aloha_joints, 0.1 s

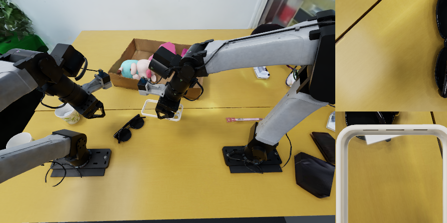R joints 63 91 65 -44 -4 -11, 152 12 103, 9 35 -93, 96 -27 0, 74. L joints -15 47 43 -72 7 25, 138 252 117, 21 -18 -96, -65 -76 0, 61. Camera -198 3 551, 60 -1 -80, -2 -100 0
[-0.259, 0.813, 0.748, -1.253, 0.122, 0.433, 0.64, 1.094, 1.580, 1.138, -0.768, -0.070, -0.196, 0.79]

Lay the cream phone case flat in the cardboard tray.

[-0.366, 0.742, 0.715, -1.212, 0.112, 0.290, 0.65, 0.994, 1.609, 1.237, -0.810, -0.143, -0.351, 0.65]
